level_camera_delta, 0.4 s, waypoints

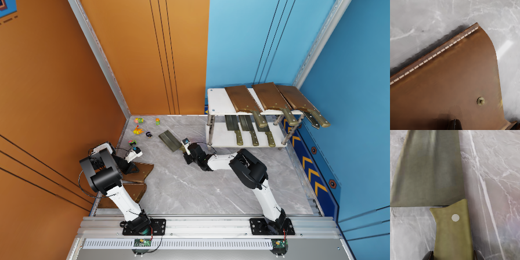R -63 868 545, -49 57 66, 79 -3 61, 35. L -346 861 415, 52 85 6, 69 -37 -62, 0. Camera 891, -1 77 64, 100 1 0

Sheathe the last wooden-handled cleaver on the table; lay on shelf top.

R493466507508500508465 L502522493494503503500
